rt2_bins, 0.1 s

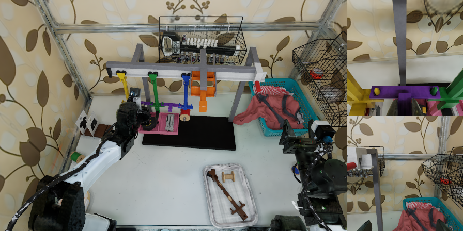R 259 -326 364, 98 -7 17, -7 -100 0, 68. L 441 194 251, 93 -10 -35, -11 -99 -1, 14. Camera -115 49 881, 62 2 -78, 0 -100 -2

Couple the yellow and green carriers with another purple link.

0 128 128 128 128 128 128 69 128 128 128 128 128 128 255
